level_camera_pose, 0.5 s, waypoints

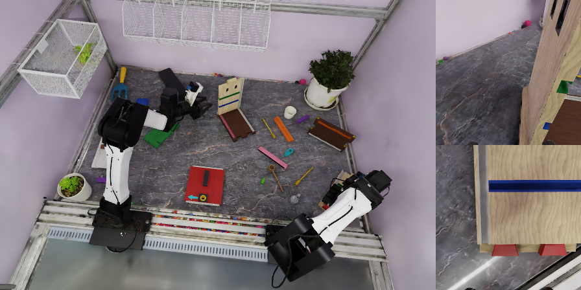R 423 799 229, 18 97 17, 74 -2 -67, 43. L -31 794 673, 83 22 52, 54 -8 -84, 41. Camera 888, 2 87 50, 100 -2 0
R606700307518597517574498433043 L492698418583522552554492416041

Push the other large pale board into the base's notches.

R604701306514598515574500433043 L492698418583522551554492416042
